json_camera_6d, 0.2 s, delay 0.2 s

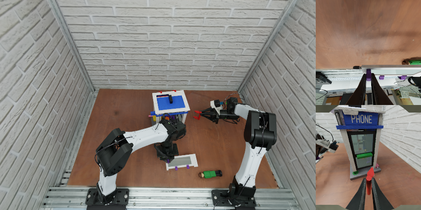R 268 50 937, -97 -3 25, 18 -77 61, 11. L 53 287 804, 9 80 59, 99 -12 1, 9. Camera 897, 1 -62 -78
{"right": {"position": [0.268, 0.050, 0.937], "rotation": [-0.170, -0.638, -0.751, 0.182, -0.769, 0.612], "gripper": 0.011}, "left": {"position": [0.053, 0.287, 0.804], "rotation": [-0.077, -0.584, 0.808, 0.993, -0.121, 0.007], "gripper": 0.009}}

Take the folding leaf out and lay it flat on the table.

{"right": {"position": [0.268, 0.050, 0.937], "rotation": [-0.169, -0.639, -0.750, 0.182, -0.768, 0.614], "gripper": 0.000}, "left": {"position": [0.048, 0.306, 0.816], "rotation": [-0.153, -0.480, 0.864, 0.986, -0.134, 0.101], "gripper": 0.000}}
